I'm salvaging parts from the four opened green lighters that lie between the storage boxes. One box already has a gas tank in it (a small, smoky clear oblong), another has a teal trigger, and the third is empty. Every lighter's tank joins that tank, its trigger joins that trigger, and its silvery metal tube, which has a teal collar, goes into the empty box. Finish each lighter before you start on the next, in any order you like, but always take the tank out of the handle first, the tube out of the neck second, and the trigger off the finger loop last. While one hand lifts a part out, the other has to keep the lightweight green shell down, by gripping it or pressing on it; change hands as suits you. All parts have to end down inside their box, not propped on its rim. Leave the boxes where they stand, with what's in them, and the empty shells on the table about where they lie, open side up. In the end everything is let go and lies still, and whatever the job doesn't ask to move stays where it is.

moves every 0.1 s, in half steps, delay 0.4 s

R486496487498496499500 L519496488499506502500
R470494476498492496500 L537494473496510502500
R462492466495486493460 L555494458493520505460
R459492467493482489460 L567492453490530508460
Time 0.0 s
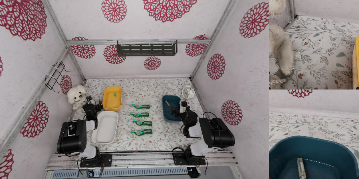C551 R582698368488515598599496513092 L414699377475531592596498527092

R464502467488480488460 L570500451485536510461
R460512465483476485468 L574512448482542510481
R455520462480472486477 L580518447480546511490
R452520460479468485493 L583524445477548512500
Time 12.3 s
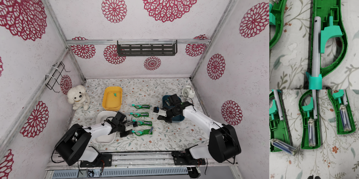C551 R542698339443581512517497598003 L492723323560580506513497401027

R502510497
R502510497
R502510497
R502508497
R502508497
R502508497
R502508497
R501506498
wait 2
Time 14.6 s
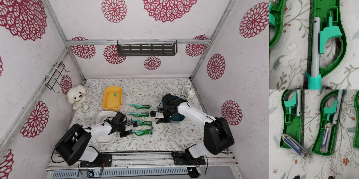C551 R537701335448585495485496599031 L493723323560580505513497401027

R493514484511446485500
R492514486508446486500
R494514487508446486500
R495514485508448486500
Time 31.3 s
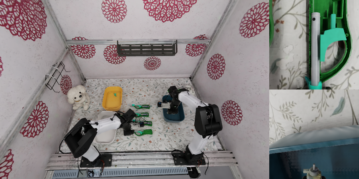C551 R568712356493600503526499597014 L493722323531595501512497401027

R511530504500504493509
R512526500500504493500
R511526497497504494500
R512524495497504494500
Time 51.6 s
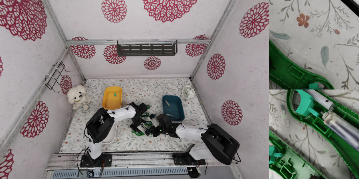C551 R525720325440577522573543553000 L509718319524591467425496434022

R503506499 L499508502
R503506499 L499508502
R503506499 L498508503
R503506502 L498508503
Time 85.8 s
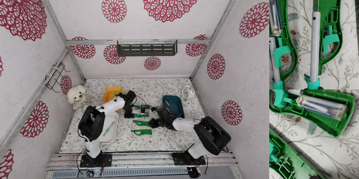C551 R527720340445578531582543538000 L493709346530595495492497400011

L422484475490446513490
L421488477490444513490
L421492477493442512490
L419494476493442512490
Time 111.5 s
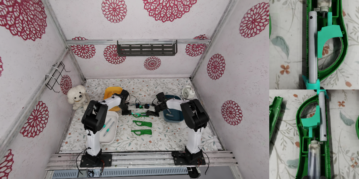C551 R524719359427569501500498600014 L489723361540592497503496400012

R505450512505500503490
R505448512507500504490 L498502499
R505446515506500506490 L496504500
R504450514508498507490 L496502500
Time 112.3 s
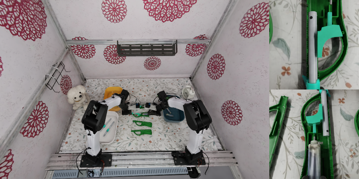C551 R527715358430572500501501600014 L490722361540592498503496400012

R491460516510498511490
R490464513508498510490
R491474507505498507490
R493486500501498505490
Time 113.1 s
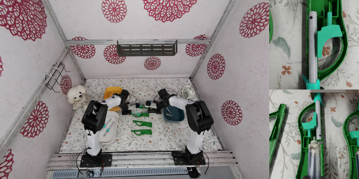C551 R526710360428570502500497600014 L490722361540592498503496400012

hold
R521488503498510499490
R542472508497520498490
R557462510495536497490
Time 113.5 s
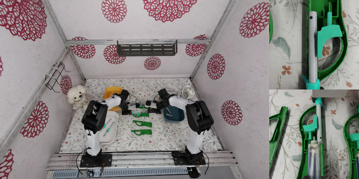C551 R526710360428569502500497600014 L490722361540592498503496400012

R561464506491546495490
R556476503488550493490 L501500498500500500516
R556486507487554490490 L501500498500500500516
R556492515490556489490 L500500500500500500511
R558494516490558489490
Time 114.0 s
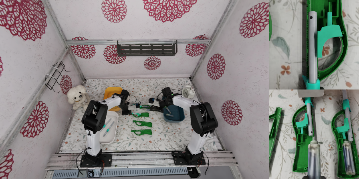C551 R533703361428568511513497599014 L489722361540592498503496400012

R560494521492560490490 L501498503501500503500
R559496523492562490490 L503496502501498505500
R561498522492562490490 L502496504502498508500
R563500523492562490490 L501494505501498510500
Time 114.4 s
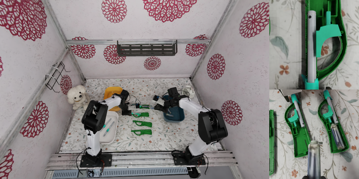C551 R540698361434571525536501593014 L489723361539592497503496400027

R565502524492562490490 L503492506503496511500
R565506524494562490490 L503492511502496513500
R566510522494562490490 L502496508502496513500
R568510522494562490490 L501496510502496513500
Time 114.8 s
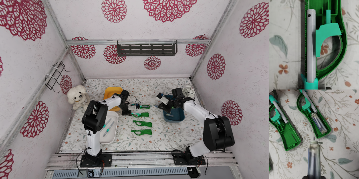C551 R548695363444574538559503581014 L489723360537593497503495400027

R569510524496564491490 L500502507501496510500
R572510524496564491490 L499504506499496509500
R573516522496564491490 L501504505499496506500
R573518522496564491490 L502504508
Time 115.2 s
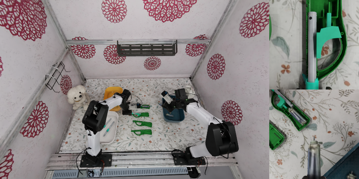C551 R555694365458577548578504562014 L490721361533594498504497400027

R573526522497564489490 L501504505
R571528521499564490490
R567538521499564490490 L500498500
R565548520499566490490 L502494501
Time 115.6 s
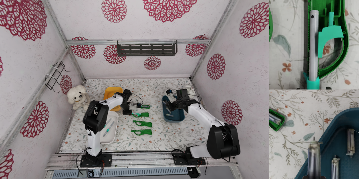C551 R563695366475580554592503539014 L489721361531595499506497400027

R556560519500566488490 L502492501
R548572517498566487490 L502492501
R541578517500560488490 L502494501
R538580518502554489490 L502496501
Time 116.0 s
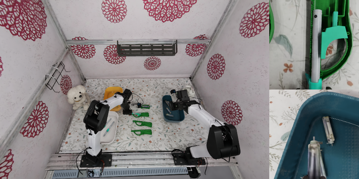C551 R571698368492583556599501513014 L489721362530595498507496400027

R535570516505540491490 L502496501
R527560513510528492490
R519536516511518493514
R514518515511512493512
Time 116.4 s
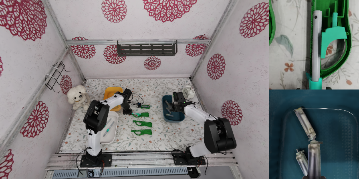C551 R575710368509586551599497488014 L489721362529596498507496400027

R511508516510510492509
R512508512507508492500
R512510507505508491500
R511512504503508490500
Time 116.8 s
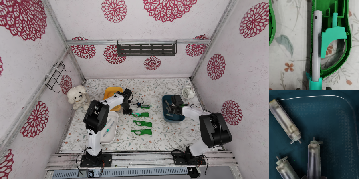C551 R577716369513585550598497479025 L489721362529596498507496400027

R511500502502506492500
R507484500501504494500
R497454498500498500500
R481426496499492506500
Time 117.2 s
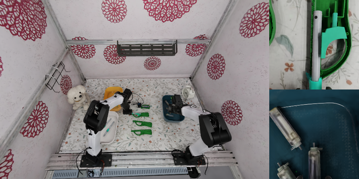C551 R578716370515584552597496478025 L489721362529596498507496400027

R480426502501490505500
R462420501500482512500
R449432489494474515500
R441432482491470516500
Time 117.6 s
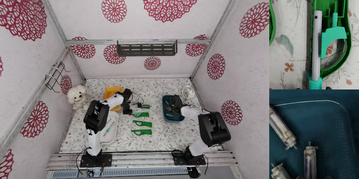C551 R578715369517584551597494477025 L489721362529596498507496400027

R423436481493466519475
R414446477492462521475
R418460478492464521490
R414472477492464521500
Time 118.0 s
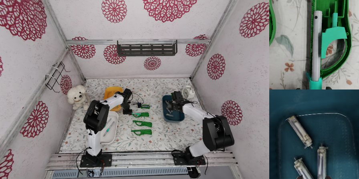C551 R573704370508585552599500484025 L489721362529596498507496400027

R408478479493462524500
R418482482494466522500
R414492484494464522500
R410502487493462524500
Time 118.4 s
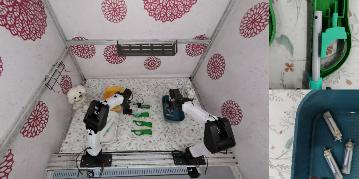C551 R562700368493587549600508499000 L489721362529596498507496400027

R417502488495466520500
R412504492498464524500
R408504495499464525500
R413504498499466525500
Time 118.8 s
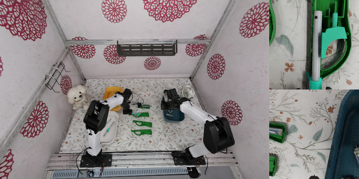C551 R550700365478587543597518513000 L489721362529596498507496400027

R412514495499466525500
R412518495501464526500
R412522495501464526500
R423530492502470524500
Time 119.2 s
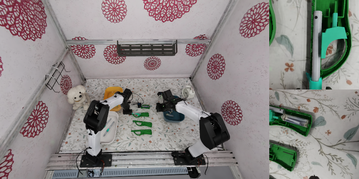C551 R539705363465587535593527526000 L489721362529596498507496400027

R438530491502476520500
R450528490504480516500
R461524491502484513500
R475522492503488511500
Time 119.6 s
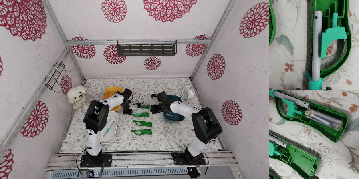C551 R528711362453584527585536537000 L489721362530596498507496400027

R483518493502490508500
R489518491500492507500
R491516492500492507500
R489512491500492507500
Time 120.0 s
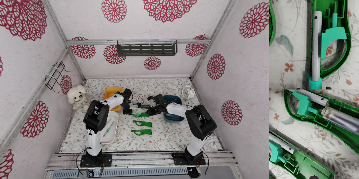C551 R523717361447581525581540542000 L489721362530595498507496400027

R493510489500492504500
R494508490500492504500
R496510486500492504500
R499512486498494503500
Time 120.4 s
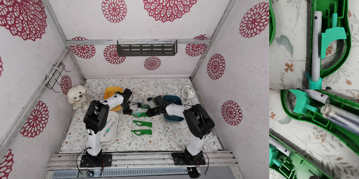C551 R523720360446581525581540543000 L489721362530595498507496400027

R499510486498494503500
R500510484496494502500
R500510484495494501500
R503510483494494499500
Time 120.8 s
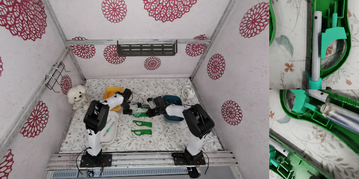C551 R523720360445579526580541544000 L489721362530595498507496400027

R503510483494494499500
R503512483494494499500
R502510485494496499500
R504510486494498499500
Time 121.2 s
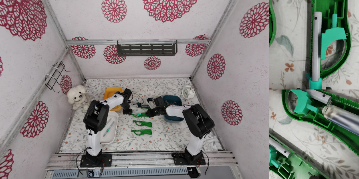C551 R522720361444579527580541545000 L489721362530595498507496400027

R504510489494498499500
R505510491
R504510493
R503510495
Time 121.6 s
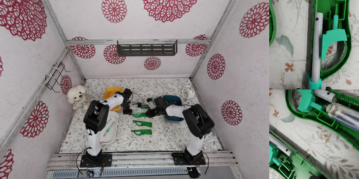C551 R522720360443578525578542546000 L489721362530595498507496400027

R504508498
R504508498
R504508498
R504508498
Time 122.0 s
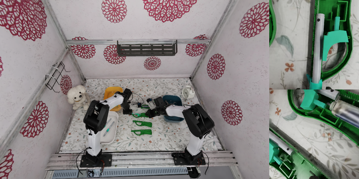C551 R522720359442578524577543547000 L489721362530595498507496400028

R504508498
R504508498
R504508498
R504506498
R504508498
R504506498
R501506498 L497506498500504500500
R501504498500500500500 L494510499500506500500
R500502500 L492510498500506500500
L492512498
L493512496
L493512496
L493512496
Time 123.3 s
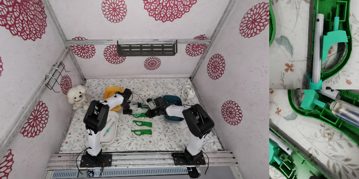C551 R522720359442578524577543547000 L490721362530595498505497400028

L493512496
L494510494
L495508497
L497502498
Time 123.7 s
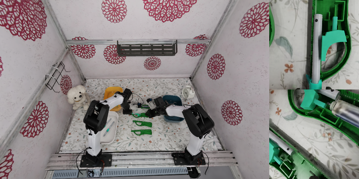C551 R522720359442578524577543547000 L490721362530595498504497400028

L497498501
L497496501
L497496501
L497496501
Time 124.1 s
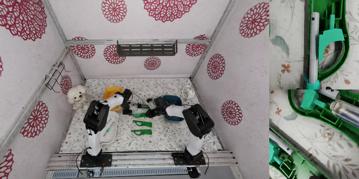C551 R522720359442578524577543547000 L489721361530595498503496400028

L497496501
L497496501
L497496501
L498496503
R502504501 L499496502
R502504501 L499496502
L501496503
R502502501 L501496503
R502504501 L502496504
R502504501
R502502501
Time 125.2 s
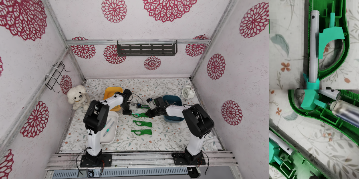C551 R522720359442578524577544547000 L489721361530595497504496400028

R503502502
R503504502
R502502501 L500502500500500500472
L500500500500500500472
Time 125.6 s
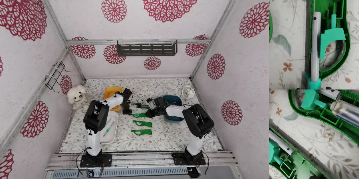C551 R522720359441578524577544547000 L489721361530595498504496400028

L500500500500500500489
R502504501 L500502500500500500490
R502504501 L500502500500500500490
R503504499 L500498500
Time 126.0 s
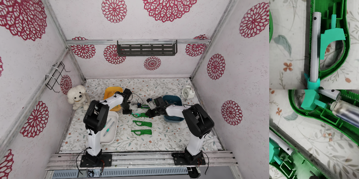C551 R522720359441578524577544547000 L489721361530595498504496400011

R503502502 L500494500
R504502500 L499490502
R503502499 L500484504
R503502499 L499472506
R503502499 L499464506
R503504499 L498452503
L497444501
L498458496
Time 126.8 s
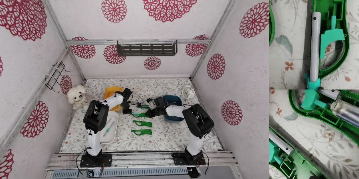C551 R522720359441577524577544547000 L489719362530595498504497400011

R503502499 L497474494
R502502501 L494492490
R503504499 L495500493
R502502501 L498498496
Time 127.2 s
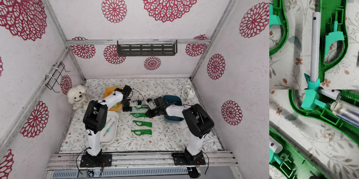C551 R522720359441577524577544547000 L490712364530595499504498400011

R504504500
R504502500
R503504499
R503504499
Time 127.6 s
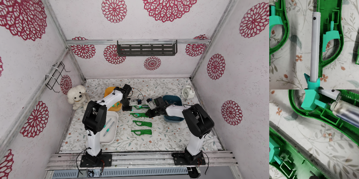C551 R522720359441577524577544547000 L489711363530595498504496400011

R503504499
R503502499
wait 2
R503504499 L484480484500494500490
R503504499 L467462465500488500490
R504504500 L451448446499478502490
R504504500 L442448433495470504490
R503504499 L438458431491464507490
